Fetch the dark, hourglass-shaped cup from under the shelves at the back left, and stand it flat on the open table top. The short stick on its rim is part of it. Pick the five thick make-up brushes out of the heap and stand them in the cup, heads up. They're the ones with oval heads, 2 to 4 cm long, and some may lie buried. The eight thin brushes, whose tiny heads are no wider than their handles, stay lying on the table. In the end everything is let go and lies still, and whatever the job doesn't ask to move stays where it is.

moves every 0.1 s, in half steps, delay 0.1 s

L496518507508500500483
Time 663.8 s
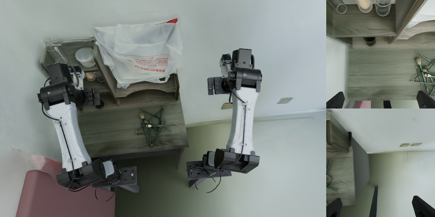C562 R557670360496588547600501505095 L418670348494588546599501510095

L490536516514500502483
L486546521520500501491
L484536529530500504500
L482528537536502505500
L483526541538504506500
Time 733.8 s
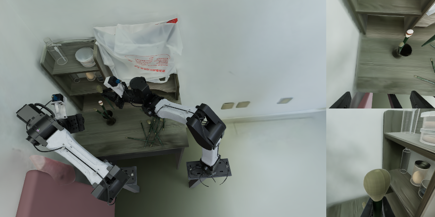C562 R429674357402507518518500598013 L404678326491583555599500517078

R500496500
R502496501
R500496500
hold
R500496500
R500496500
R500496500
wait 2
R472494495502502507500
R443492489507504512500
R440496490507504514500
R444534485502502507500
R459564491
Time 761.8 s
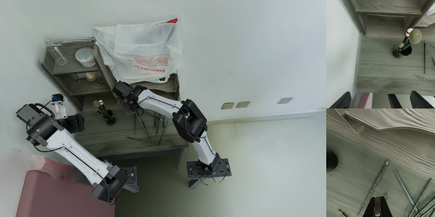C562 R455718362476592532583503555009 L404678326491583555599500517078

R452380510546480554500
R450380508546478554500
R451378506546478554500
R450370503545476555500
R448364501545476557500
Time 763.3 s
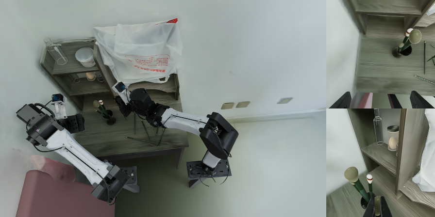C562 R440683357416527547552511585009 L404678326491583555599500517078

R490388489531488537500
R498412493524492527500
R502428494517494521500
R503438495516496519500
R503442495514496516500
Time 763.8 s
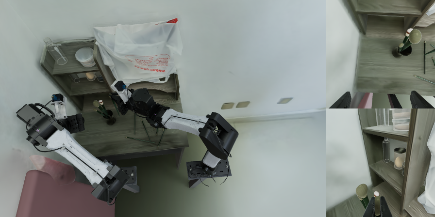C562 R438675356411511545546509588009 L404678326491583555599500517078

R505448497513498514500
R505458497510498511500
R505468497506498508500
R502482499
R501494502
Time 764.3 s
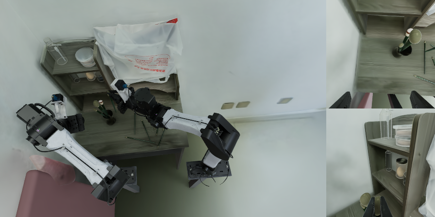C562 R438668354410503543543506590009 L404678326491583555599500517078

R501502504
R501502504
R501504504
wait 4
R469482508501502504500
R440460517501502511500
R432474521501502513500
R442514518497502510500
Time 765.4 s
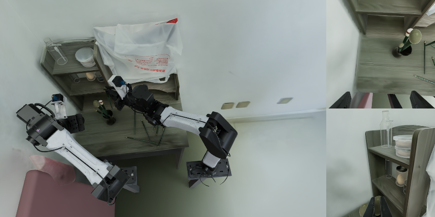C562 R434662357410498543543506590009 L404678326491583555599500517078

R464554509492502506500
R475562508492502508500
R488558505493502511500
R497560505495502509500
R499560504495502509500
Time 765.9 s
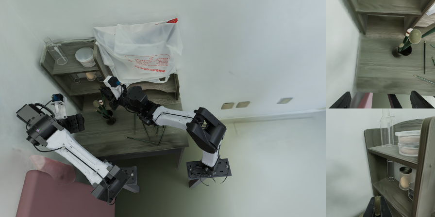C562 R429669359410495543542509590009 L404678326491583555599500517078

R501558504495502509500
R501558504495502509500
R501560502494502507500
R501562504494502507500
R503562505493502504500
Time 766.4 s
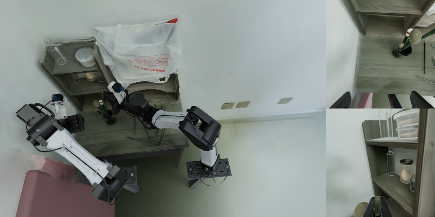C562 R429677359410493543542512590009 L404678326491583555599500517078

R503554505493502502500
R503550505493502502500
R503546505495502503500
R503548505494502500500
R501546502494502498500
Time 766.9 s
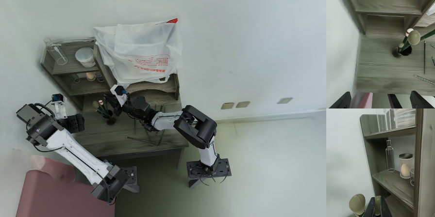C562 R429683359410491543542514590009 L404678326491583555599500517078

R501544502492502498500
R501544502492502498500
R501548502493502496500
R501546502493502496500
R499540502493502496500
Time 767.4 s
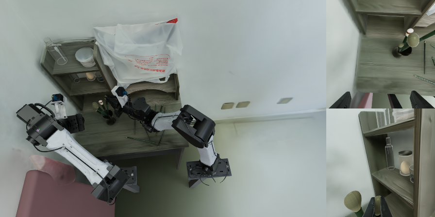C562 R429685359410491543542515590009 L404678326491583555599500517078

R499536502495502497500
R499534502495502497500
R499534502495502497500
R499534502495502497500
R500532500495502497500
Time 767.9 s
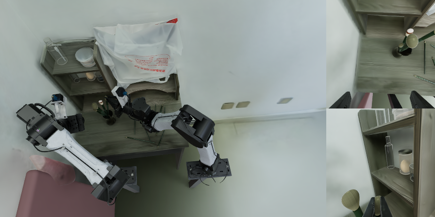C562 R429686359410492543542515590009 L404678326491583555599500517078

R500522500
R501508498
hold
R500496500
hold
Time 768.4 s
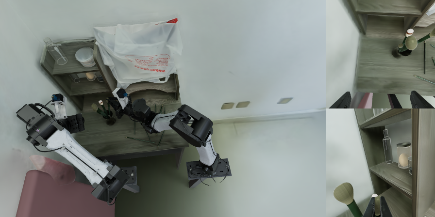C562 R430690360411494545543516589009 L404678326491583555599500517078

hold
hold
R500498500500500500515 L500500500500500500494
R500498500500500500515 L500500500500500500494
R500498500500500500511 L500500500500500500488
L500500500500500500488
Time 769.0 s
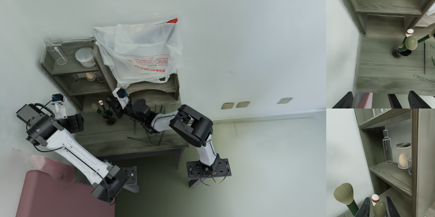C562 R430690360411494545543516589022 L404678326491583555599500517071

L500500500500500500488
L500500500500500500488
L500500500500500500488
L500500500500500500488
L500500500500500500488
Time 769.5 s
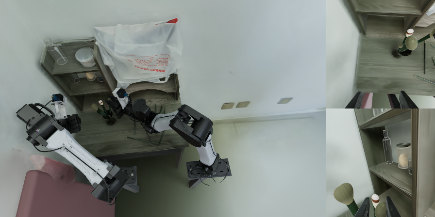C562 R430690360411494545543516589023 L404678326491583555599500517048

L500500500500500500488
L500500500500500500488
L500500500500500500488
L500500500500500500488
L500500500500500500488
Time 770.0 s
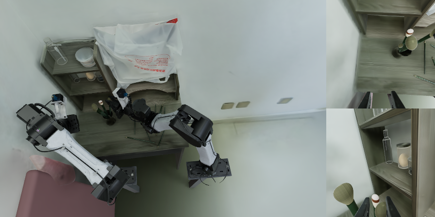C562 R430690360411494545543516589023 L404678326491583555599500517025

L500500500500500500493
hold
hold
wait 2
R528496489 L522504510498492499500
R554492475 L544510522497486497500
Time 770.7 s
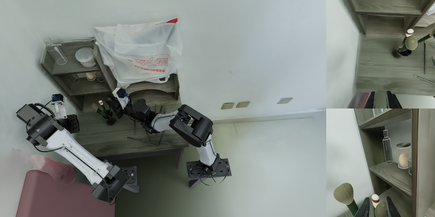C562 R430690360411494545543516589023 L404678326491583555599500517016

R555490473 L539510519496484499500
R563470482496502501500 L527508514496474499500
R572466492490506499500 L519510515496466499500
R581478492485508496500 L526514519494468498500
R586488496480510490500 L526512519496466499500
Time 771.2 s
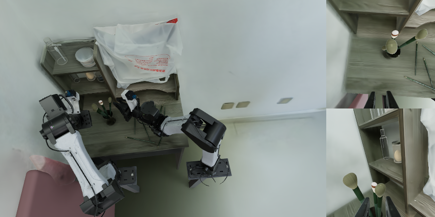C562 R442688356412497547545519587023 L416680331491585552598499518016

R585502500475510485500 L520510520496462499500
R588516503470512482500 L522510520498462499500
R590520503466512479500 L525514523496460499500
R591526499464510478500 L526516526496458501500
R590532497463510476500 L528518528496458501500
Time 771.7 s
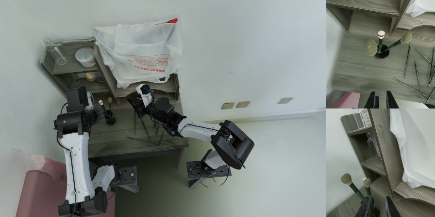C562 R460681357417506555554527580023 L427681335489587549596497528016

R588538495463508476500 L529522531496456501500
R587540490461506475500 L531520531498456501500
R586536490461506475500 L533520532499456502500
R586526488462506478500 L535520532501456502500
R582510487463504482500 L538520535503456503500
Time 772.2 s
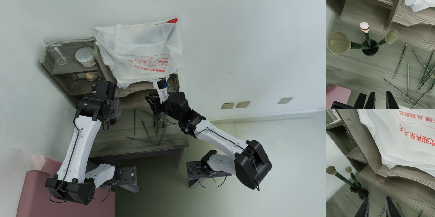C562 R479683358425526561566534567023 L438689341484591538590498543016

R583506485465504483500 L540524537504458501500
R583506483463504484500 L542528538504458501500
R582508480463502484500 L541532540504460501500
R580508478463502484500 L544532538504462501500
R581506476465500483500 L544536538504464501500
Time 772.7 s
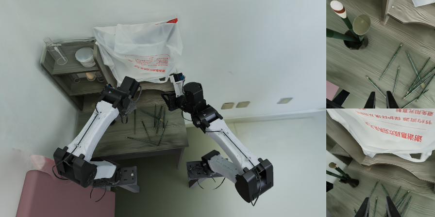C562 R498681360435544562576540551023 L450697347479593530581499559016

R580504472467498483500 L542538538504466501500
R580504472467498485500 L542540536503468503500
R576506473465498484500 L542544536503470503500
R574510472464496486500 L544546537503470503500
R572508471464496486500 L540548536503472503500
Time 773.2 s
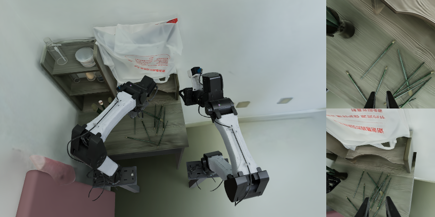C562 R518679361446560559584540536023 L462707353476594524570500572016

R574506470466496489500 L543550534501472502500
R570502471466496489500 L543550532501474502500
R562502469467496491500 L540546529501476502500
R539504469474492495500 L530534520501480502500
R513506468482488499500 L523528516499482502500
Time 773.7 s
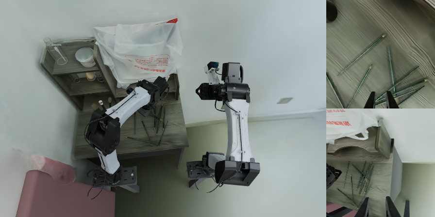C562 R536678361457575550590538521023 L471718359474595519559500581016

R493504471489488503500 L519526515499484502500
R485498479495488505500 L517526515498486501500
R487496486497490505500 L512526509497488503500
R486494490498492506500 L509522506497490505500
R487492493498492506500 L507518504497492505500
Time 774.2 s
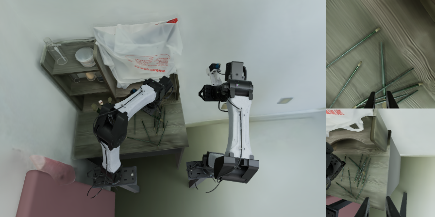C562 R537679358457579544590537521023 L476723363474595517552499585016

R489494495500494506500 L507516504497494505500
R493496496 L506516502497494505500
R497500497 L506518502497494505500
L504516501497494505500
L500512500497496505500
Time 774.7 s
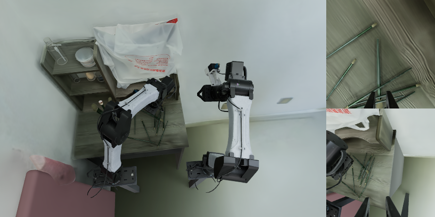C562 R536678357454577543589540524023 L478726364475595516549499587016

L497508497497498505500
L495504497496498507500
L493504496496498507500
L493504496496498507500
L490506491496500507500
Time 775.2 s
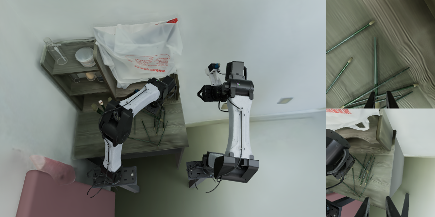C562 R536678357453577543588540524023 L479727365475596516548498588016

L490504491496500507500
L491500495498500506500
L492500498
L494500500
L496500501
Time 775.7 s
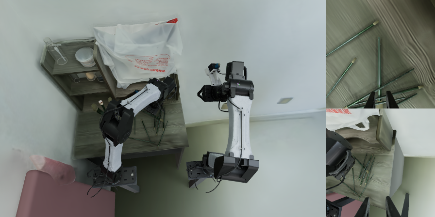C562 R536678357453577543588540524023 L478727364473595513548501588016

hold
hold
hold
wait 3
L503524495
L507546489499500498500
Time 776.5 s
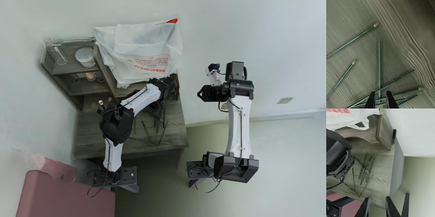C562 R536679357453577543588540524023 L478727364472595514548501588016

L507546489
L504546499
L502544509502498494500
L499544510
L500542508
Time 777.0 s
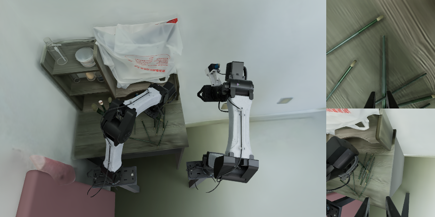C562 R536679357453577543588540524023 L478735362471595513548503588016

L500536508
L498530508
L498524508
L496524507
L496524507
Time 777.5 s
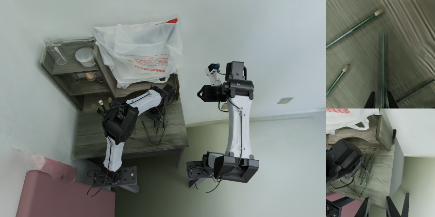C562 R536679357453577543588540524023 L478740363472595514548501588016

L495528505
L497522503
L499516504
L501510504
L499508504
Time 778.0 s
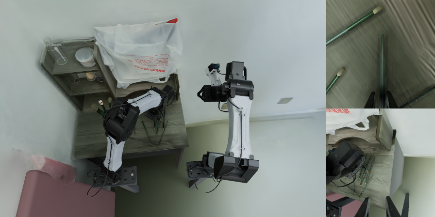C562 R536679357453577543588540524023 L477742363472595514547501588016

L499508504
L499508504
L499508504
L499506502
L502504501
L502502499
hold
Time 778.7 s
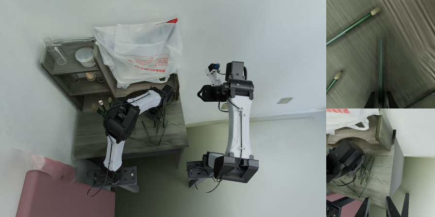C562 R536679357454577543589540524023 L477743364472595514548501588016

L502502499
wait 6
L502502499499500498494
L502502499499500498494
L504502501501500498492
L505502503503500497493
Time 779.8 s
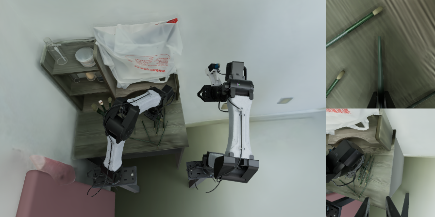C562 R536679357454577543589540524023 L476743363472595512548503588010

L505502503503500497495
L507502506503500497495
L505502505503500497495
L505502503503500497504
L501488504510500511500
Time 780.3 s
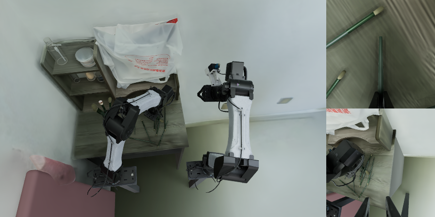C562 R536679357454577543589540524023 L476743363472595512548503587008

L495476503518500527500
L490464506527500540500
L482452506530500551500
L471448507532498558500
L459446506531496562500
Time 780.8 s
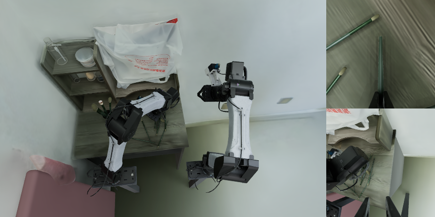C562 R536679357454577543589540524023 L478740364461590521549500587008

L444444508533496565500
L434440507534496567500
L411444507526498557500
L400450509521500547500
L407456506514502535500
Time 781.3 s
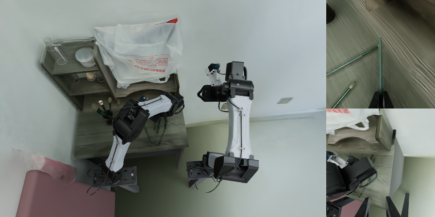C562 R536679357454577543589540524023 L471736364438571533547500588008

L420450512510502517500
L440444515507506504500
L452440516504508499500
L463444515503508497500
L477454510502508499500
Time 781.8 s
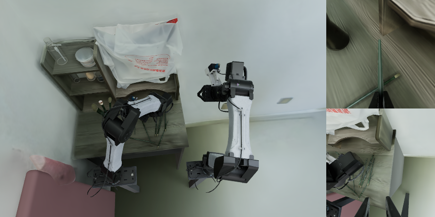C562 R536679357454577543589540524023 L456733365434568532545502589008

L478454498488514499500
L476446489476520498500
L480448490480518499500
L484454490487512503500
L493468488490510506500
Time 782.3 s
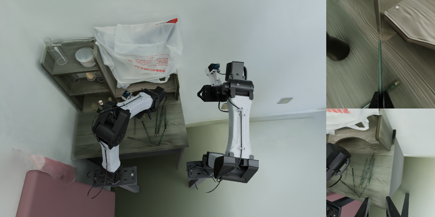C562 R536679357454577543589540524023 L453729366440574531551505586008

L493474488494506507500
L494472492496504507500
L492472492498502506500
L493472494500502506500
L498474501
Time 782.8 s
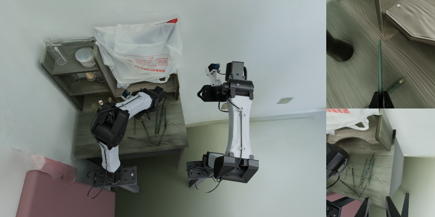C562 R536679357454577543589540524023 L452728364440574528553511584008

L499480504505502503500
L498488506
L498494506
L499498504
hold
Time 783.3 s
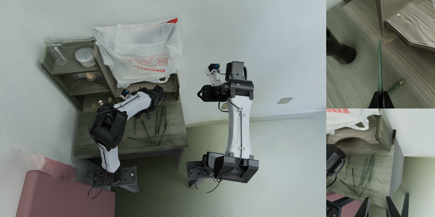C562 R536679357454577543589540524023 L451725365439573530553510584008

hold
hold
hold
L498492493490510506500
L493482486478520511500
L491474481469530517500
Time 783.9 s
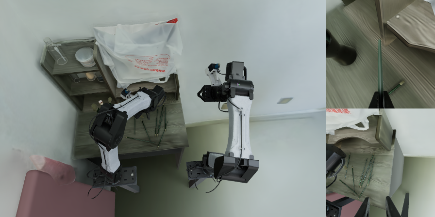C562 R536679357454577543589540524023 L451725364438573530554512583008

L487466478466534520500
L486464476463536523500
L484466475460538525500
L484468475458538524500
L481468476458538524500
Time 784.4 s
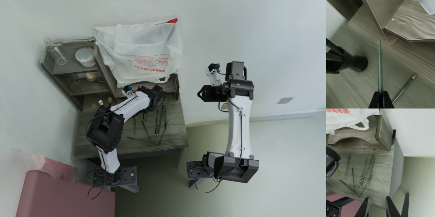C562 R536679357454577543589540524023 L449719361436571528567534566008

L481466476458538524500
L481464476460538525500
L483464477460538525500
L483466479460540525500
L483466479458538524500
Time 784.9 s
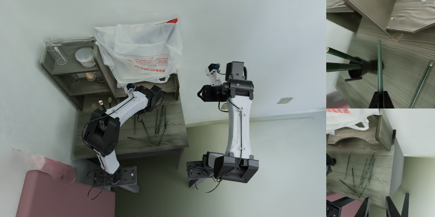C562 R536679357454577543589540524023 L446713357432568527573557539008

L480466480458538524500
L482468481458538526500
L482468481458538524500
L482468481460538525500
L482466481460538525500
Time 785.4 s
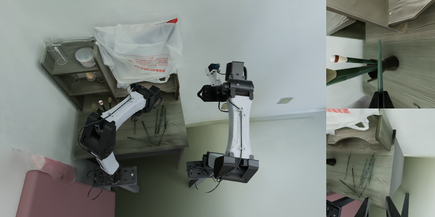C562 R536679357454577543589540524023 L443707354429565527569572507008

L482466481460538525500
L482470481458538524500
L482472481458538526500
L482474483458538526500
L482476483458536526500
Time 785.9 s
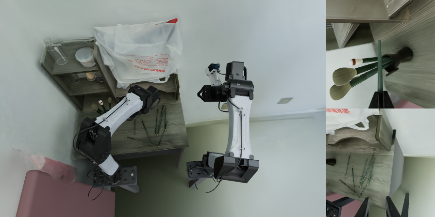C562 R536679357454577543589540524023 L440700351427561530556579475008

L480478482456536526500
L480478480456536526500
L480478480456536526500
L478480482456536526500
L478484482456536526500
